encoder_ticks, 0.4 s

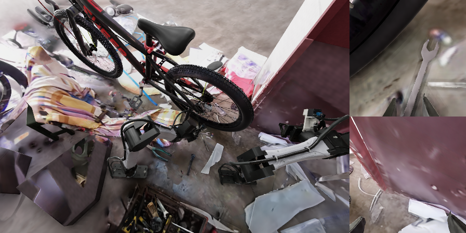R joints -74 66 78 -78 -52 -60, 185 -478 309, 83 -4 -56, -4 -100 1, 92. L joints -56 112 53 14 2 16, 262 -81 16, 38 -60 -70, -91 -37 -18, 28. Camera -156 38 916, 51 3 -86, 6 -100 0
1201,2800,2939,1163,1456,1363,92,1413,3320,2651,2208,2068,2225,28

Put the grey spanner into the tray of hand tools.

1201,2800,2939,1163,1456,1363,92,1414,3325,2644,2209,2073,2227,0
